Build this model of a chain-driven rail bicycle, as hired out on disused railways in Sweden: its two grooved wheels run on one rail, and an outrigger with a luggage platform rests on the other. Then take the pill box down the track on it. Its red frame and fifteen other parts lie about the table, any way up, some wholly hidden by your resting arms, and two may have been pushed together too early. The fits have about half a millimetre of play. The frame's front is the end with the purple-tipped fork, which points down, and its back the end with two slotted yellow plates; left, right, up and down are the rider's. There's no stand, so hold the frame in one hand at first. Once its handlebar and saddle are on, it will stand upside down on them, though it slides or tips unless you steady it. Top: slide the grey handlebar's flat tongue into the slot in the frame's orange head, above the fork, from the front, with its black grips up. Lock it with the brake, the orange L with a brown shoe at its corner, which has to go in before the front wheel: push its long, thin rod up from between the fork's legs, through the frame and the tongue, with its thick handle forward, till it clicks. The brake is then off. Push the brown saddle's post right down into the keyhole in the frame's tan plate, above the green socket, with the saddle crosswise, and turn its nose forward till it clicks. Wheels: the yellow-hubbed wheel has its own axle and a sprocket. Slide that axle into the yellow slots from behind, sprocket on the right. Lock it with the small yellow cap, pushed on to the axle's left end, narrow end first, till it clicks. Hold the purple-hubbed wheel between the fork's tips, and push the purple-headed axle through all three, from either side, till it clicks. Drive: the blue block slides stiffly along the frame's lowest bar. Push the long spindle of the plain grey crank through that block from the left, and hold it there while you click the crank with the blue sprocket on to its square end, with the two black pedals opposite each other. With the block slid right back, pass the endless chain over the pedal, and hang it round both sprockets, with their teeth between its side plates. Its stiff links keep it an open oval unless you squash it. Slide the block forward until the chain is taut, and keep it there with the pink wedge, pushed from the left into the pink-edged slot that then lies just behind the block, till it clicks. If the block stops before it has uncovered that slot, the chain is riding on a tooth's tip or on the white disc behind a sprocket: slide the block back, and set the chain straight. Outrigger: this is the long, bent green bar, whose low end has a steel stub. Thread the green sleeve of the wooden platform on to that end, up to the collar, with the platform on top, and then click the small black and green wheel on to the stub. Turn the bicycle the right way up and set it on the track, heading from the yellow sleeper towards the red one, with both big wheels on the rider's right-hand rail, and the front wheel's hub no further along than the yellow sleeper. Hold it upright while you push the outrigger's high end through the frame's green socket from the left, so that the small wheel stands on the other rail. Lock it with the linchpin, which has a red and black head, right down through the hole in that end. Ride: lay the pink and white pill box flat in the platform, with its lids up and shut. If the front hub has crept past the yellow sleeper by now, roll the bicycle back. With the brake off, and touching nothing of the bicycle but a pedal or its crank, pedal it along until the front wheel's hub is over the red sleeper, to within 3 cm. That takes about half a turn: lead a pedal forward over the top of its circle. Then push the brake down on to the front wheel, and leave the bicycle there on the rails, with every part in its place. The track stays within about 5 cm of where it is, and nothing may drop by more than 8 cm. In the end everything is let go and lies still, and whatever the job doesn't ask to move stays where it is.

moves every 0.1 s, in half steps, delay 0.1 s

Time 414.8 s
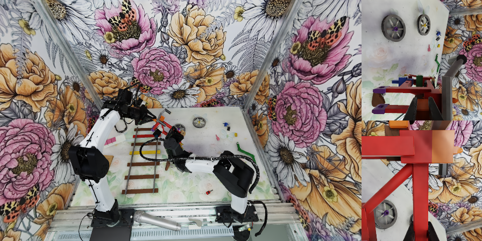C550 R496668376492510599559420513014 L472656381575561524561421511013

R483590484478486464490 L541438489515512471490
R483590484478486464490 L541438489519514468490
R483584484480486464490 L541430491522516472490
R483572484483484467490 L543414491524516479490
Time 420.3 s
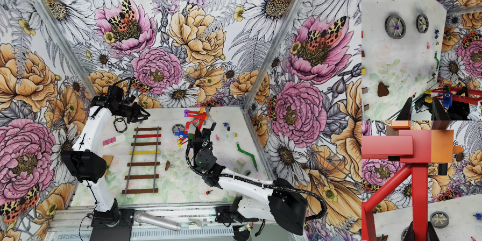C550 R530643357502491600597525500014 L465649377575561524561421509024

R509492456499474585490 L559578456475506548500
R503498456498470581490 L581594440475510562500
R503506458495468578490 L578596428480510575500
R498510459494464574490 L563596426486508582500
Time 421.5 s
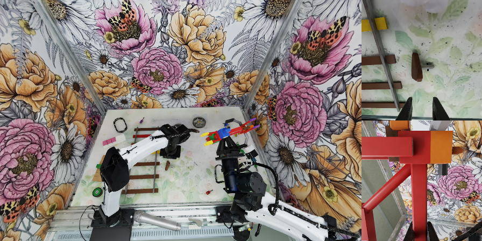C550 R551619332493468595476593529014 L493696339489599508599511490024

R451548500490472503490 L485538491549516545500
R442552507490478486490 L486520504542510535500
R438552510492482477490 L488504516533504522500
R440550509493484473490 L485496521525500516500
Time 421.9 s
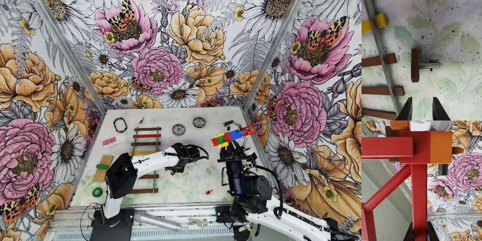C550 R553619330492467594457586526014 L494704332472592526593533483024

R442548509494486470490 L484494519518500514500
R442546509494486470490 L485492514514500513500
R449540509495488472490 L484494510511500512500
R465528507497492480490 L484494510509500512500
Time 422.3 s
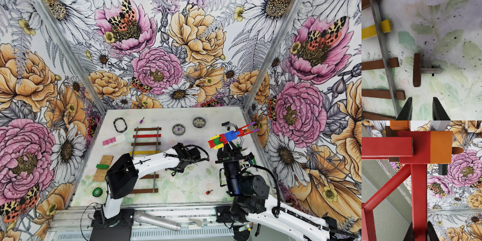C550 R549622331486470594461589523014 L493704334471591531593535485024

R482512503499496490490 L486496508509502510500
L487496505506502509500
R506494498 L490498501503502505500
R508494500 L496498499
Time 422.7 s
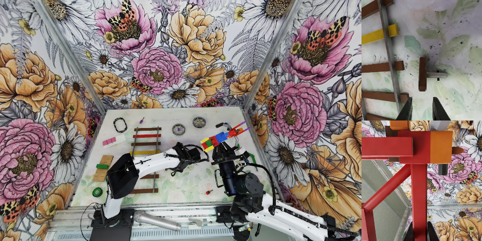C550 R545626332481472594467592520014 L492704336467588534591539487024

R506494500
R506494500 L501498498
R506494498 L501498498
R506494498
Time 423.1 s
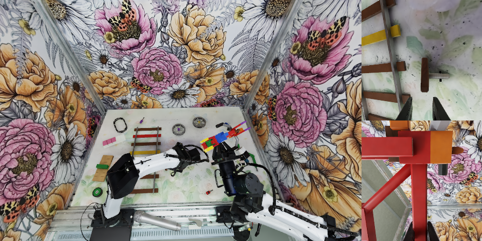C550 R545626332481472594468592521014 L491704336466587535591540487024

R506494500
R506496500
R506498500
R504498501
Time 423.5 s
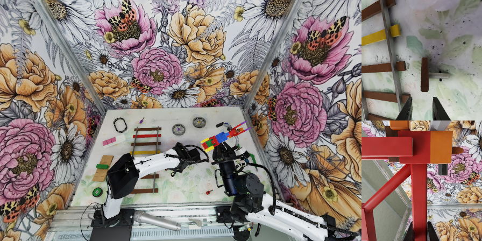C550 R545625331481471594467592521014 L491704336466587535591540487024

R504498501
R504498501
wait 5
L499508502
L498520507
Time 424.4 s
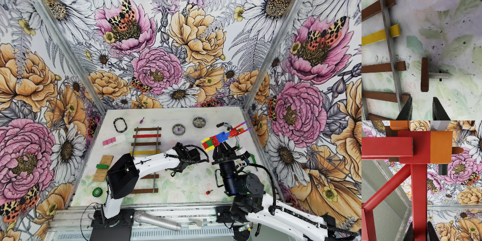C550 R545625331482472594467592521014 L491704335466587535591540487024

L497528511
L498528515
L500526516500500494500
L500524516
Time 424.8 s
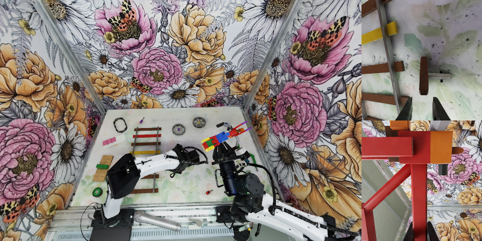C550 R545625331482472594467592521014 L490707335466587535590541485024

L501522518
L502520516
L500522515
L499522513
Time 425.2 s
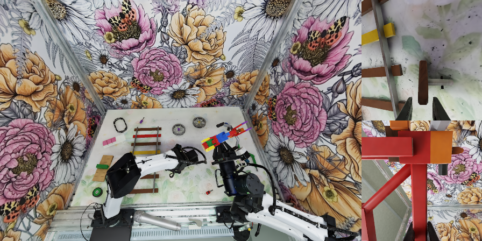C550 R545625331482471594466592521014 L489710336467588535590540485024

L499518513
L503512512
L503510510
L502510508
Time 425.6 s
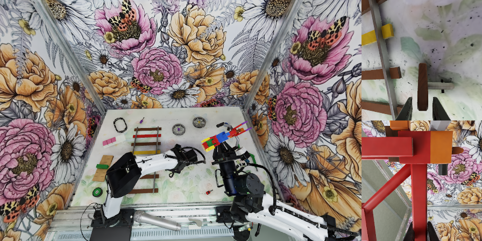C550 R545625331482472594466592521014 L489711337468588535591539485024

L502510506
L502510506
L500510506
L501510504498500501476
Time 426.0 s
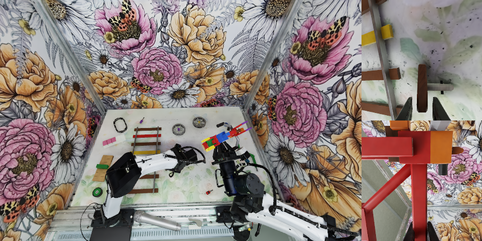C550 R545625331482472594466592521014 L489711338468588535591539485024

L501508502498500501476
L500508500499500502490
L500508500499500502490
L502508499499500502490
L502508499
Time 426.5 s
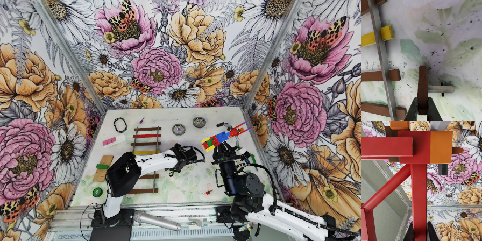C550 R545625331482472594466592521014 L489711338468588535591538486012

L500508500
L500508500
L500508500
L500508500
L500506500
L500508500
L500508500
L500498500
L500488500
L504468501501500498490
L507448502505500495490
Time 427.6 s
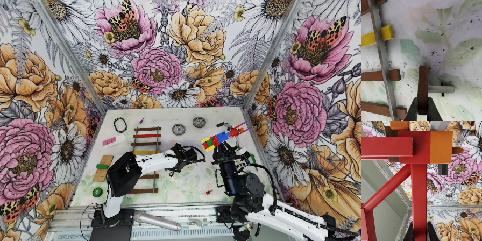C550 R545625331482472594466592521014 L489711338468588535591539486012

L526432512516502483490
L542422520528502472490
L564408531544502455490
L582392539559500441490
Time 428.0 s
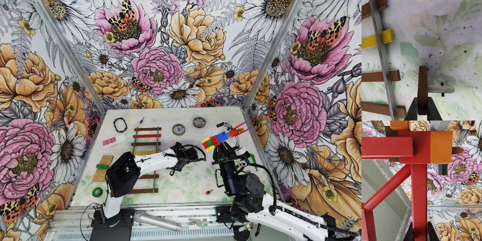C550 R545625331482472594466592521014 L492708340472588538593535486012

L589382539565496433490
L591374540568494429490
L584364538567490425490
L577354534567488423490
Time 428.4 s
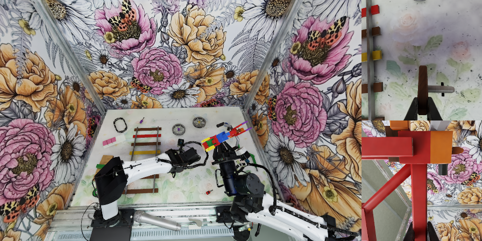C550 R545625331482472594466592521014 L503698343495581558599512491012

L569344526564486419490
L563338521563484416490
L551344512559484410490
L541348506558482404490
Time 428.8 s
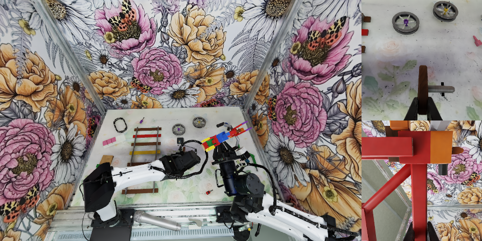C550 R545625331482472594466592521014 L512686344516563576598484493012

R489506507 L524352496554482399490
R479510514 L514346490553482393490
R456520528 L495340481549480388490
R438530541 L481334474546480383490
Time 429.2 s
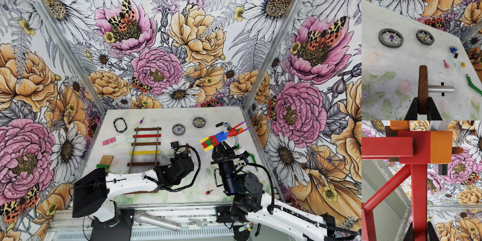C550 R543626332482472594467592521014 L515678342529539587588453491012

R432532547 L460334467542482382490
R435528544505496505490 L442338461537484381490
R447516534507496511490 L440354466531486395490
R457506526510494514490 L442368469525488407490
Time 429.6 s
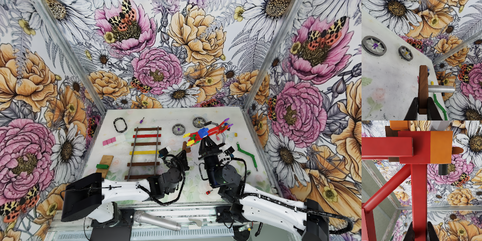C550 R531634341481477595474595517014 L511667338534511593564424486012

R472492518510496516490 L460390480517492430490
R479488516510498516490 L469412485514494449490
R486482510510498514490 L479428489509498463490
R491480506508498514490 L483440490507500469490
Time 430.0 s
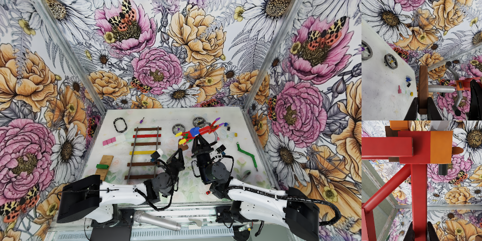C550 R525638345479476595473595518014 L507659336531497595545412483012

R499480502507498513490 L487448489506500476490
R502482501507500511490 L487448489506500476490
R504486499506500509490 L489456490505502480490
R502488499504500507490 L492472494505502486490
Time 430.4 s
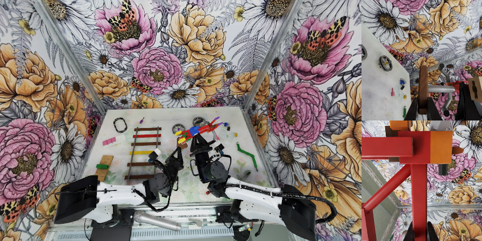C550 R524637346480474594470593519014 L505654335529493595538409482012

R502490499503500505490 L497490497502502493490
R502490499
R502492499 L504504499
R502496499 L506506500
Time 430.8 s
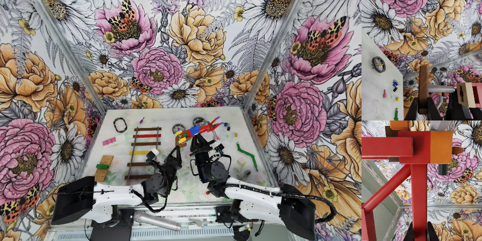C550 R524636346480473594468593520014 L504651335529490595533408480012

L504506501
L504506501
L504506501
L504506501
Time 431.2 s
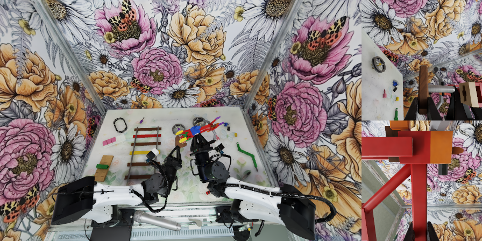C550 R524635346481472594467592521014 L504651335529490595533408480012

L504506501
L504506501
L504506501
L502504501
hold
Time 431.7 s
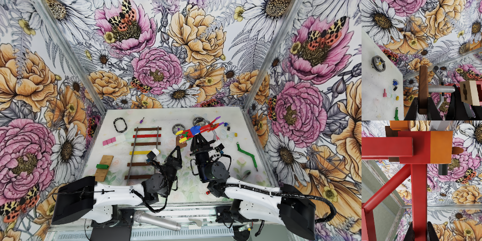C550 R524635346481472594467592521014 L504651335530490595533408480012

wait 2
L497500497
L494500493501498502490
L492500492
L489498490501498504490
L490494492
L490486494
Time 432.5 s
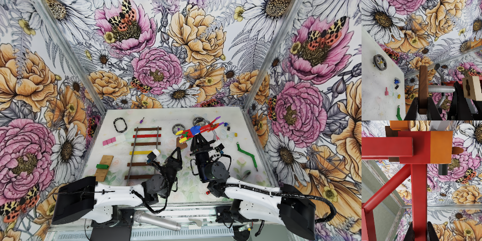C550 R524635346481472594467592521014 L505653334531491595534408480012

L490480494
L493476496
L491474496
L491474496
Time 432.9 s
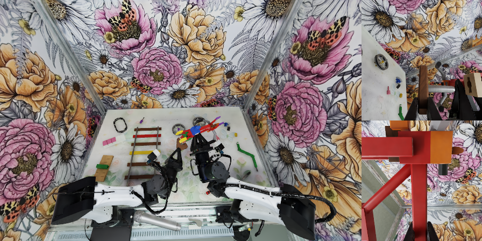C550 R524635346481472594467592521014 L505653333531492595536409480012

L491472498503496495490
L491472498503496495490
L491472498502496493490
L489472499502496493490
L491474498503498495490
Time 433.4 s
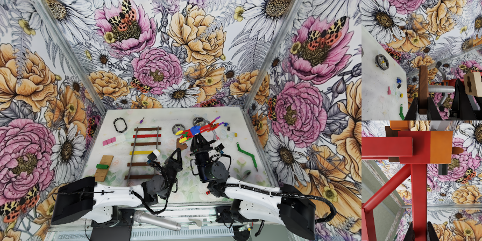C550 R524635346481472594467592521014 L505653333531492595537409480012

L496480499
L500490500
hold
hold
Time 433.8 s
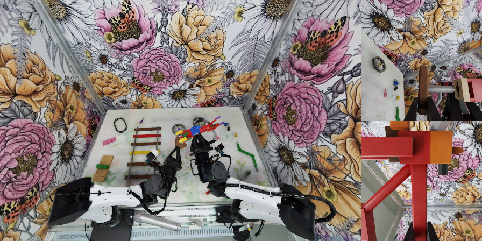C550 R524635346481472594467592521014 L504650333530490595535409479012

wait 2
L502500499
L504496499
L503490497499500498490
L505484497
L503486497
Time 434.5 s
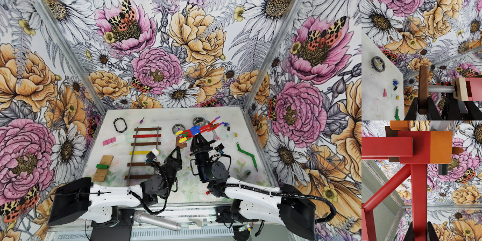C550 R524635346481472594467592521014 L504649333530490595535409479012

L501486498
L501486498
L501486498
L499486498
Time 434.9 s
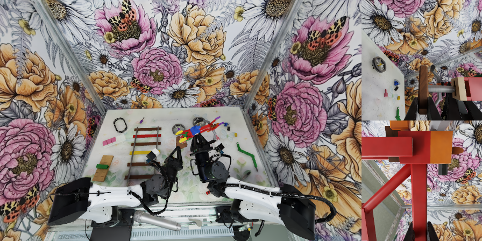C550 R524635346481472594467592521014 L505649333529491595536409480012

L499486498
L499486498
L499486496
L499486498
L501488498
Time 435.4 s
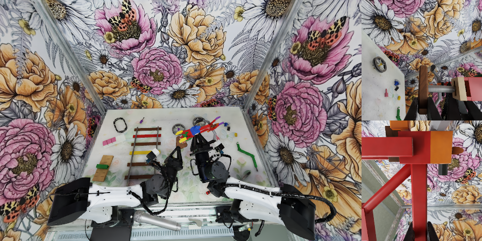C550 R524635346481472594467592521014 L505648333529491595537409480012

L501488498
L501490498
L501490498
L501492498
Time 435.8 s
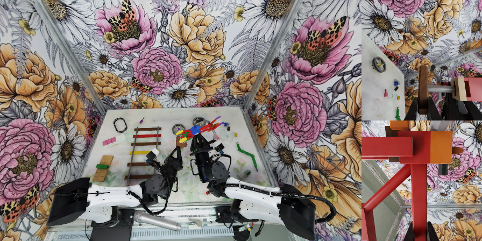C550 R524635346481471594466592521014 L505648332529491595536409480012

L501492498
R499504502 L501492498
R499504502 L501492498
R499504502 L502492499
R499504502 L502494499
R499504502 L502494499
R499504502 L502494499
R499504502 L502494499
R499504502 L500494500
R499504502 L500494500
R499504502 L500496500
R499504502 L500496500
R501506502
R499506502
R500502500 L500506500
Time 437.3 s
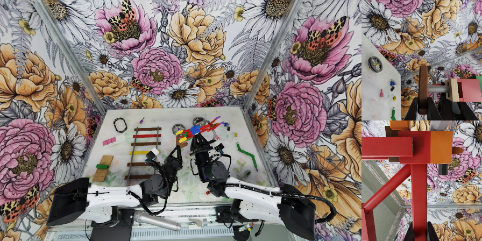C550 R524635346480472594468592520014 L505645332530488595532408479012

R504496499 L497520503498496509490
R504496499 L497520503498496509490
R504496499 L493526504498496507490
R504496499 L491530504498496507490
R504496499 L487538505498496507490
R506496498 L485544506498496507490
R508494498 L484546508496496509490
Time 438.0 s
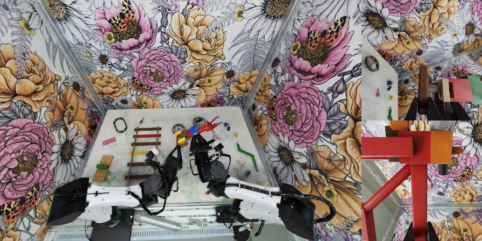C550 R523636346479473594469593520014 L505645332531487594530407478012

R510492497502502506490 L487544507496496509490
R512492499502502506490 L489546507497496511490
R512492499502502508490 L489546507495496512490
R512492499502502508490 L489546507495494512490
